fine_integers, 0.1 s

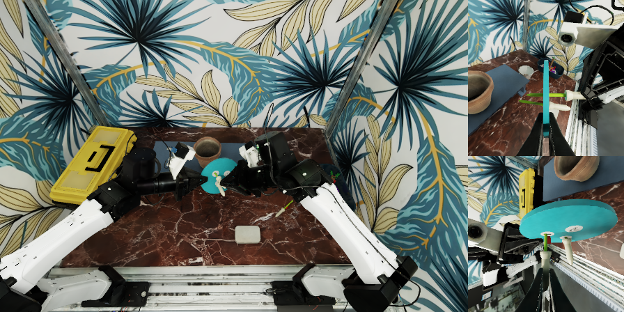R 223 -47 336, 21 78 -59, 2 -61 -79, 10. L 255 20 309, 33 -88 -33, -85 -43 30, 6. Camera -115 -56 882, 62 -2 -78, -1 -100 2
22327,-4671,33552,-22138,970,-2449,996,25550,1956,30926,18637,-8849,10527,586

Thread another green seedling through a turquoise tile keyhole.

22677,-4647,33573,-22148,935,-2404,0,25537,1949,30929,18617,-8863,10535,0
